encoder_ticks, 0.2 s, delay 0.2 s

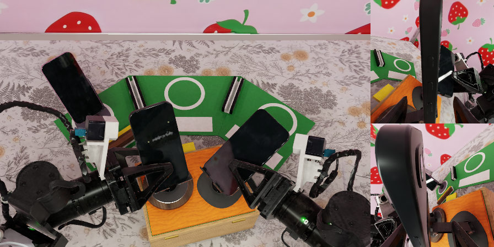R joints 33 72 12 54 -12 58, 276 -88 180, 71 70 -10, 30 -42 -86, 61. L joints -26 87 21 66 38 -35, 282 53 195, 44 -90 0, -73 -36 58, 61. Camera 6 7 759, 53 0 -85, 0 -100 0
2423,2873,2190,2666,1913,2704,61,1747,3043,2286,2795,2482,1654,61

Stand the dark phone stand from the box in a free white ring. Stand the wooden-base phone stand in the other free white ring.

2423,2875,2188,2672,1911,2702,0,1748,3043,2287,2795,2483,1654,0
